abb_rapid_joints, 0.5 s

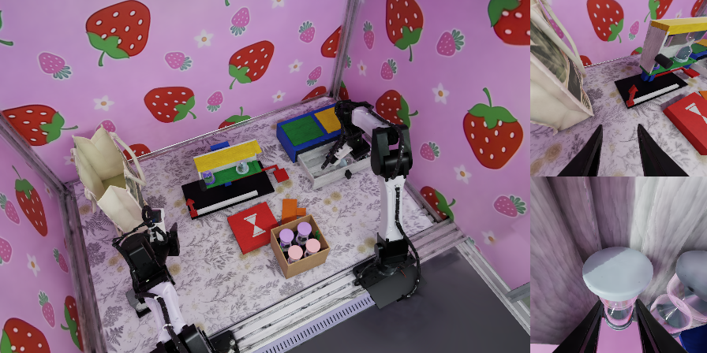R joints -15 127 101 -67 16 -104, 387 -455 42, -13 -27 -96, 99 -2 -13, 42. L joints 8 65 31 5 30 16, 345 268 163, 82 -39 -42, -43 -90 0, 45. Camera -185 196 1096, 50 -24 -83, -43 -90 -1
T_ROB_R: MoveAbsJ [-14.5,126.9,100.9,-67.5,16.3,-104.2], vmax, fine, tool0;
T_ROB_R: g_MoveTo 41.7;
T_ROB_L: MoveAbsJ [8.0,65.0,30.7,5.1,30.1,15.6], vmax, fine, tool0;
T_ROB_L: g_MoveTo 44.9;

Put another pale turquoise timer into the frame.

T_ROB_R: MoveAbsJ [-15.0,127.4,99.7,-65.6,16.3,-104.4], vmax, fine, tool0;
T_ROB_R: g_MoveTo 40.6;
T_ROB_L: g_MoveTo 45.9;
